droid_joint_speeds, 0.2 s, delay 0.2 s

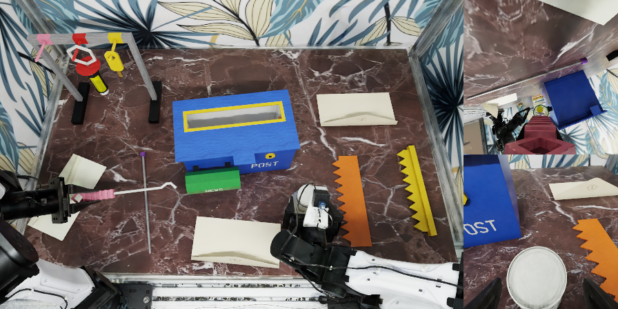R joints 66 71 15 -1 59 54, 216 -173 72, 89 -10 -45, -11 -99 0, 86. L joints 43 97 53 -68 48 -36, 230 350 94, 31 -71 -63, 94 12 33, 22. Camera 3 1 867, 40 2 -92, 0 -100 -2

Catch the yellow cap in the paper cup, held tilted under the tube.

[0.02, -0.02, -0.01, 0.01, 0.03, 0.01, 0.10, 0.00, 0.01, 0.02, 0.01, -0.02, 0.03, 1.00]
